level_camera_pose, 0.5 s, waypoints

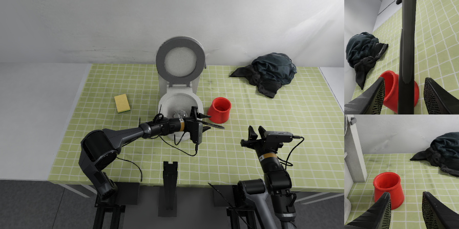R 334 656 355, 3 27 96, 100 0 -3, 33. L 165 723 425, 90 34 28, -2 67 -74, 41. Camera 934, 1 84 54, 100 -1 0
R584664339503527596600500497033 L541681356590534528498567426041

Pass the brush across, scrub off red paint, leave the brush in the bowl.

R583664339503527596600500497034 L522673354588532535505567426042
